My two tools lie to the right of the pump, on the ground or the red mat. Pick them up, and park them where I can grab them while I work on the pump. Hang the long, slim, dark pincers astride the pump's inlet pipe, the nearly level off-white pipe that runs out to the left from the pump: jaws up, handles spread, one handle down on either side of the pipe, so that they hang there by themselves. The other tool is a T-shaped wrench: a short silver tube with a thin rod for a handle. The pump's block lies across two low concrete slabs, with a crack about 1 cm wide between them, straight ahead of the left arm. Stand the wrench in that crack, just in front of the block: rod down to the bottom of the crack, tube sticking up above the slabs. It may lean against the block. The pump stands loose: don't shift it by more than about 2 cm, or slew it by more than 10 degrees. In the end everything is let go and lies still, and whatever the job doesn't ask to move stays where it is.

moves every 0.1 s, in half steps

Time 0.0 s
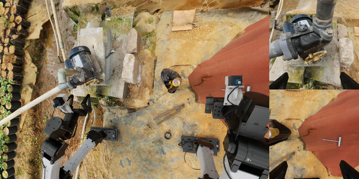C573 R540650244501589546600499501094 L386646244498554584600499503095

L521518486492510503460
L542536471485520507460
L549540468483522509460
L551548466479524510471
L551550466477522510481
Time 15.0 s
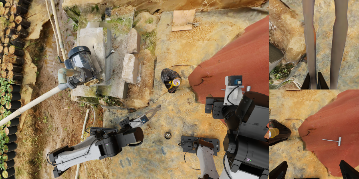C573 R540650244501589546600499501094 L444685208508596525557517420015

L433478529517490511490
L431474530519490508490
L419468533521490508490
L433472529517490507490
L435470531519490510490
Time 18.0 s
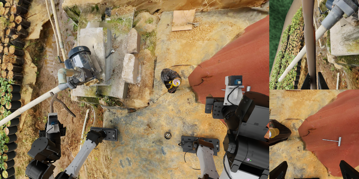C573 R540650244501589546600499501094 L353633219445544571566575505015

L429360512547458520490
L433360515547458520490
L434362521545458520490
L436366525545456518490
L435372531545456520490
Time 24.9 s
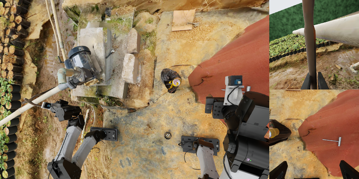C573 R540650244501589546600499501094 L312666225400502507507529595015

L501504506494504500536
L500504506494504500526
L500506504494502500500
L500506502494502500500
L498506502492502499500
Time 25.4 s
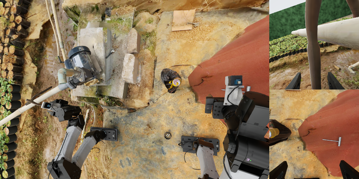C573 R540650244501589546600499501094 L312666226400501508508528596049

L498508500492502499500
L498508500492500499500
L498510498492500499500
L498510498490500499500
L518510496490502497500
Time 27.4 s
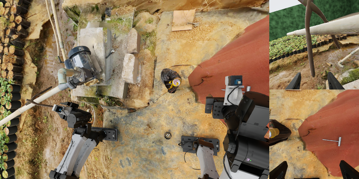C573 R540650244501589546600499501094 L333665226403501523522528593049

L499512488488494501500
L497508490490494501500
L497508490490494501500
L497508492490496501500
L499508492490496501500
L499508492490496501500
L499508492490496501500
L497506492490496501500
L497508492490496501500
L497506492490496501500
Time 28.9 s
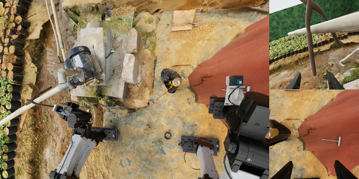C573 R542651244501589545600499499065 L333664224402501522521529593049

R553564512479502506461 L486468449496496504500
R553574514477498510480 L472470446494494505500
R549574512481496510490 L460482447485490507500
R547568510483496511500 L454488450479490506500
R548566508485496513500 L455500466475494506500
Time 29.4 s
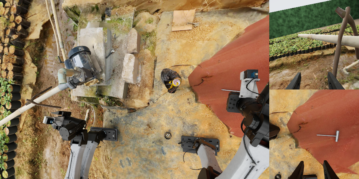C573 R555665245498595531600504494036 L326655212401497514513520597049

R548568508485496513500 L454504476478496504500
R548572506485496513500 L453508484478498502500
R546572502485494513500 L455508488482500501500
R546572502485494515500 L455506488486502499500
R546572500485496515500 L457504490490502499500
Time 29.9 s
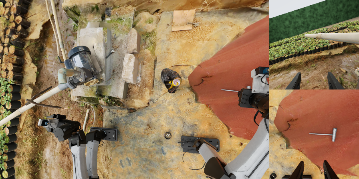C573 R567678246492598521599510491036 L316656205400496506505527596049

R544574498485496515500 L455502488492502497500
R545574496487496515500 L455500488494504498500
R543570493487496513500 L455500488494504496500
R541574491487496515500 L455498486494506496500
R541574491487496513500 L453498484496506496500
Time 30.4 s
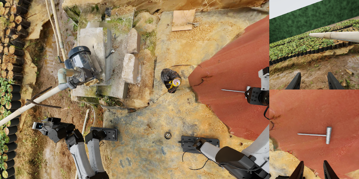C573 R578693245486598512598515489036 L307656199400497502501528596049

R539570491489496513500 L455498484496506496500
R535568493491496511500 L455498480497506494500
R529562494493496509500 L457494480499506494500
R522556496495496508500 L460490479498506496500
R510538495496496506500 L473494492498508496500
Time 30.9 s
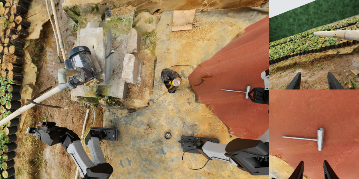C573 R585705244481598507597519488036 L298656192400499499499529596049

R502532494496498506500 L479496492498508496500
R495530492496498506500 L481492490500506498500
R493534489493498507500 L479490484
R491536487493498507500 L481492484
R493534487493498507500 L483490489500502498500
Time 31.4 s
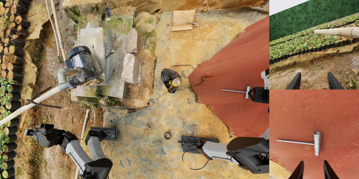C573 R586709244482598508598519488036 L294657189400502501502529596049

R491532485493498507500 L485486489
R491530485493498507500 L485482487
R491530485493498507500 L487486485
R489528485493498507500 L489486489
R489524485493498507500 L493486493
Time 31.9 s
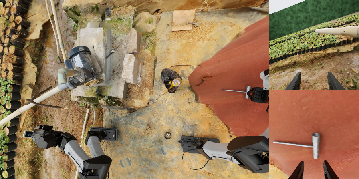C573 R587711244482598508598519488036 L292658187400503502502529596049

R489518485493498509500 L496484498
R489516485493498509500 L496482496
R489516487493498509500 L498480496
R487514487493498507500 L499480494
R487512489493498507500 L499482494
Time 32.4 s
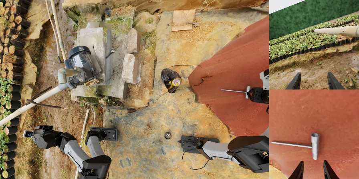C573 R587712244482598508598519488036 L292658188400503503503529596049

R487512489493498507500 L497482494
R487512487493498507500 L497484494
R487512487493498507500 L499482494
R487512487493498507500 L499482494
R487512487493498507500 L499482494
R487512487493498507500 L497482494
R487510487493498507500 L497482494
R487508489493498507500 L499486494
R489504489496500506500 L499490494
R491502491496500506500 L499492494
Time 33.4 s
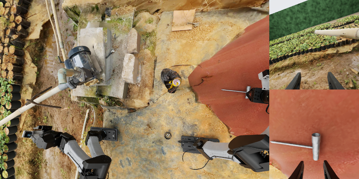C573 R586714243480598506597520489036 L292656188400502503503529596049

R493500493 L499492494
R493500493 L499492494
R495500494 L499492494
R494498496 L499492494
R494498496 L498492496
R494498496 L500494498
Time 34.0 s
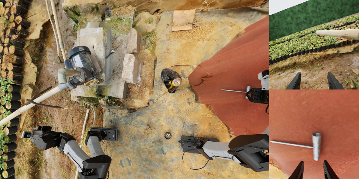C573 R586714243480598505597521489036 L292655187400501502502528596049

R494498496
R494498496
R494498496
R496498496
hold
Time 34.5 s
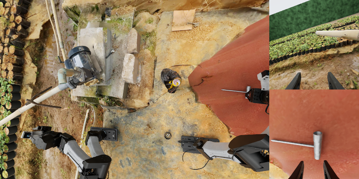C573 R585714242479598504597522488036 L292655187400501502502528596049

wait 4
R502498502
R502498504
R502496504
R502508500
R500518496
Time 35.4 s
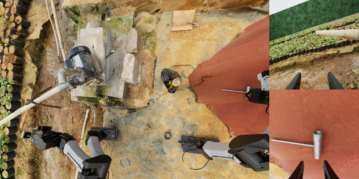C573 R585714242478598504597522488036 L292656187400502502502529596049

R502526494502498500500
R500532494
R502528498
R502526502
R501524506
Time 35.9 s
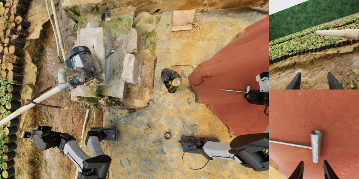C573 R585718241478597504597523489036 L292656187400502502502529596049

R502524504
R502524504
R500524504
R500524502
R500518502
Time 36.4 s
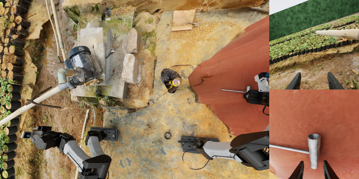C573 R585721241478597504597523489036 L292656187400502502502529596049

R500514502
R500510504
R500508502
R498508502
R498508502
R498508502
R498508502
R498508502
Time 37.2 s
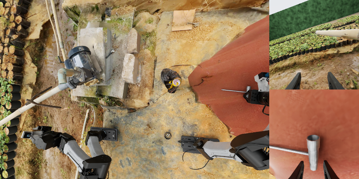C573 R586721241478597504597522489036 L292656187400502502502529596049

R498508502
R498508502
R500504502
hold
hold
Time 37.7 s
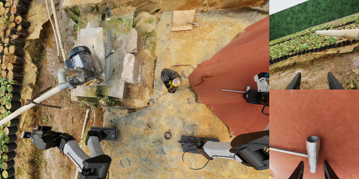C573 R586722241478598504597522489036 L292656187400502502502529596049

hold
R498502502502500500464
R498500500502500500464
R498500500502500500485
R500500500500500498486
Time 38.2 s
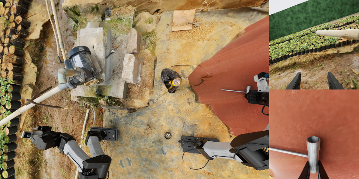C573 R585722241478597505597523489015 L292656187400502502502529596049

R500500500500500498486
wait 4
R502464500
R502426500
R496388504502498498490
R489356507504498494490
R465342511511492491490
R439340513513488491490
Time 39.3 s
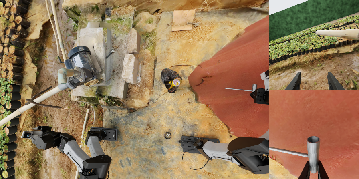C573 R586708243481598507598520491015 L292656187400502502502529596049

R414348519515482489490
R404356522519480488490
R398364524523480486490
R398366524527480486490
R396370525529478484490
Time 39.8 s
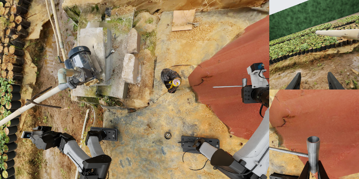C573 R567683250489598518599510511015 L292656187400502502502529596049

R395372527531478485490
R392378525533476485490
R392382523536474483490
R390386519538474481490
R390388519540474479490
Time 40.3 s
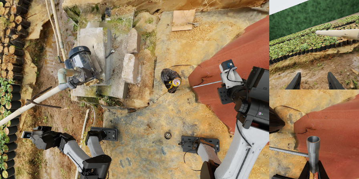C573 R543665255491594533594497534015 L292656187400502502502529596049

R406398520538476481490
R422408522538482483490
R436416525537484485490
R462434519531492489490
R458430521533492489490
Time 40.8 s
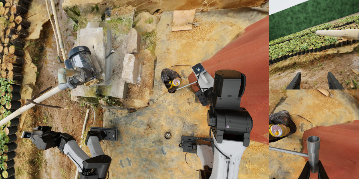C573 R526656257492590542586485548015 L292656187400502502502529596049

R450426522535490487490
R430418524539484487490
R424416526543482488490
R428416526545486488490
R428416526545486490490
